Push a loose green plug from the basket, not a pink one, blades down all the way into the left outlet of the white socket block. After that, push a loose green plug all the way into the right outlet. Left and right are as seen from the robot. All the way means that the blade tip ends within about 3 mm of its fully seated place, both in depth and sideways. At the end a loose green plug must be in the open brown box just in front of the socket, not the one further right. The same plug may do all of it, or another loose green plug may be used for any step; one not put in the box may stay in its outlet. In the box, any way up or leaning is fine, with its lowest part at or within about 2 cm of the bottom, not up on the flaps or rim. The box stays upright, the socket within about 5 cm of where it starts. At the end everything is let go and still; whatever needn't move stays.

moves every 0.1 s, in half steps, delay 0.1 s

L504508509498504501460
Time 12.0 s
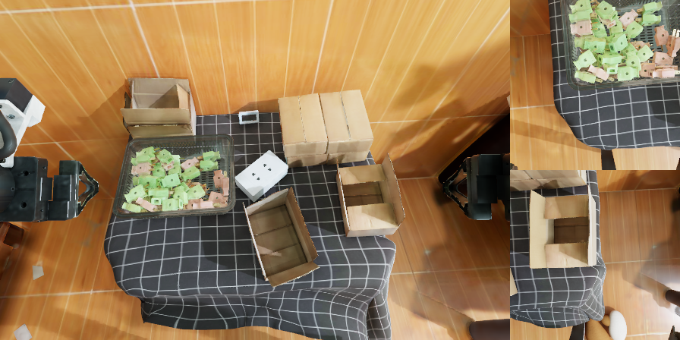C559 R565577288502588547600499498092 L429579291500589546600501498092

L508514521497510504460
L515530539496520504466
L523542556493528508484
L530550561492534511493
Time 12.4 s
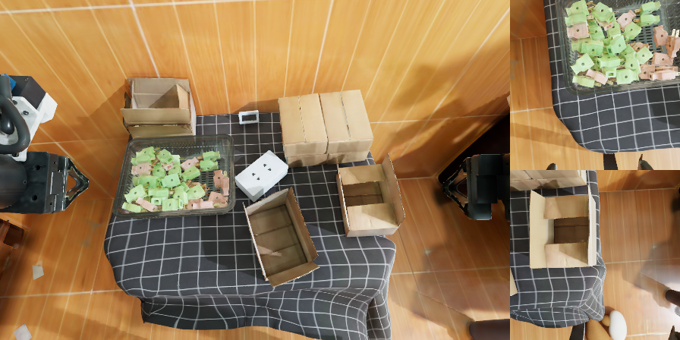C559 R565577288502588547600499498092 L431583296502590544600502491038

L533552562492536511500
L529544550494532510500
L530546548494534510500
L534550550495536512500
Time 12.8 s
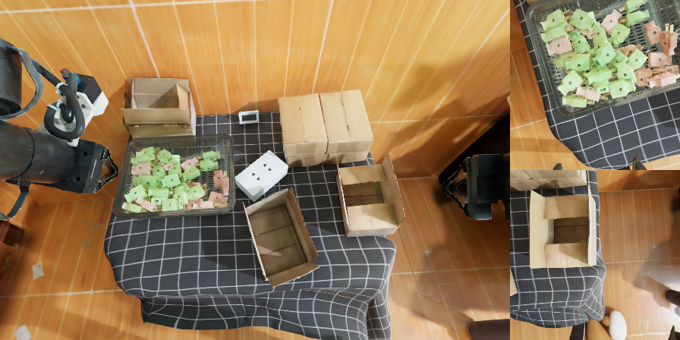C559 R565577288502588547600499498092 L435591306505592539597505474038

L535552548495534512500
L537558544492534511500
L539558543492536511500
L538556541494536510500
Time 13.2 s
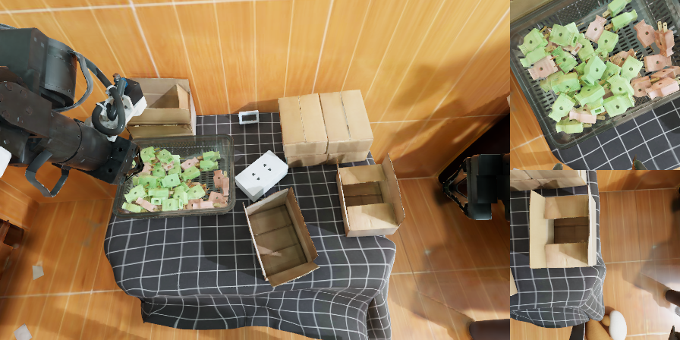C559 R565577288502588547600499498092 L441600313508594534590508458038

L542560540494536510500
L543562537495536512500
L544562534494536510500
L545568529494534510500
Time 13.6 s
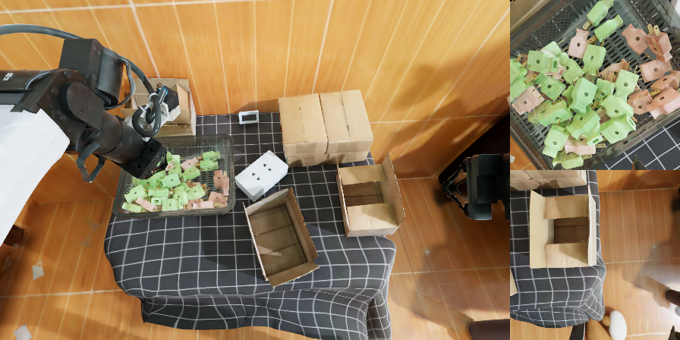C559 R565577288502588547600499498092 L448610320509595529581511442038

L545570527494534510500
L543566523493532508500
L538572519490530507500
L536572518490528507500
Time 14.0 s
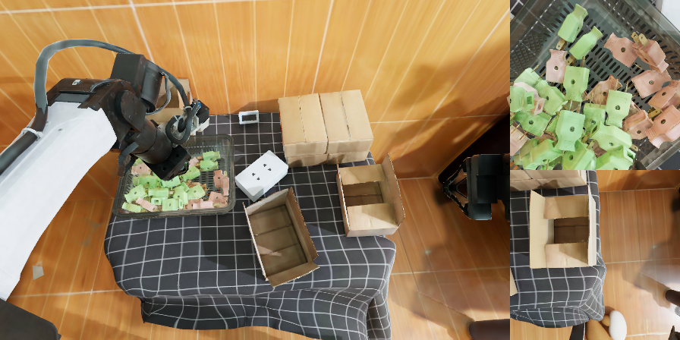C559 R565577288502588547600499498092 L455623325509597523569511429038

L529560513492522506500
L521554507489518505500
L513546505491512504500
L512544505493510504500
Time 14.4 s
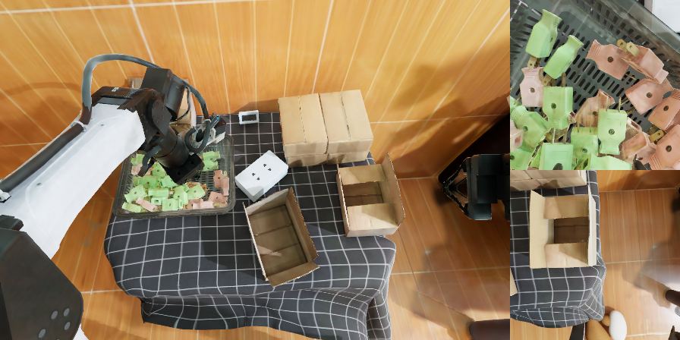C559 R565577288502588547600499498092 L457631325508598516564507423038

L511528508496508502500
L509524505496506502500
L508524503494504501500
L508524503494504501500
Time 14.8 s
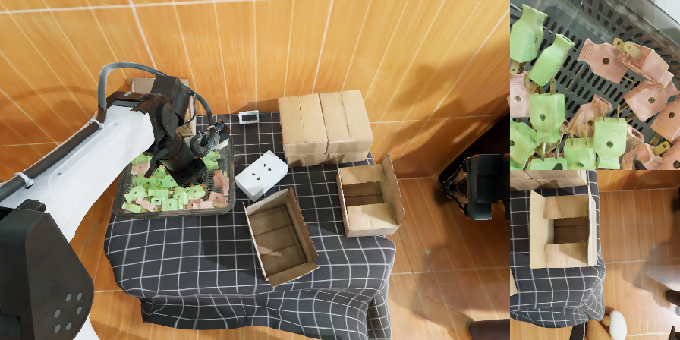C559 R565577288502588547600499498092 L457636325507599513563505422038

L508522503496504500500
L509512505
L509510505498504501500
L509516505
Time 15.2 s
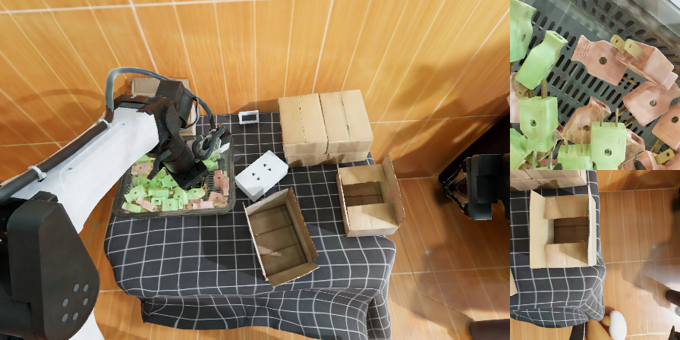C559 R565577288502588547600499498092 L457638325507599511562504422038

L509516505
L509512505498504501500
L508510503
L508510503
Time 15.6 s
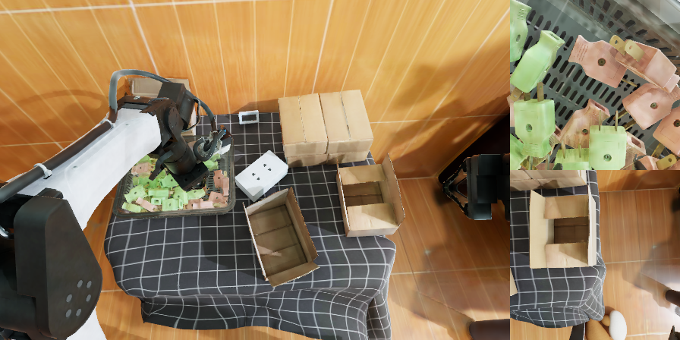C559 R565577288502588547600499498092 L457639325507599509562503422038

L507506505
L507504505
L507504505
L507504505
L507502505
L507502505
L507502505
L507502505
L507502505
L507502505
L505498506
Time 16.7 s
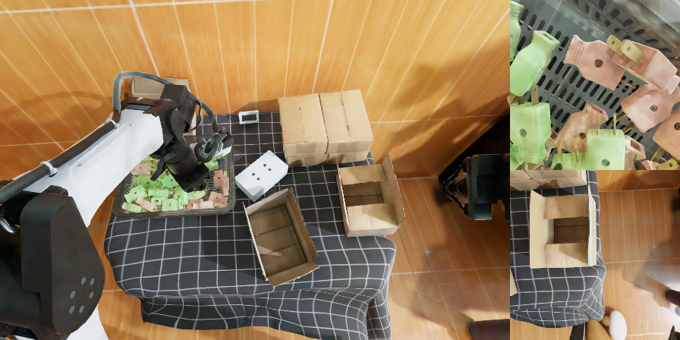C559 R565577288502588547600499498092 L458641324507599508561502421038

L504496507
L502494508
L502494508
L502494508
L502494508
L503494505
L502494508
L501494506
L501494506
L503496505
L503494505
L501496506
L501496506
L503498505
L502502504500500500500
L502510504497500499500
L501518502496500500500
L501518502496500500500
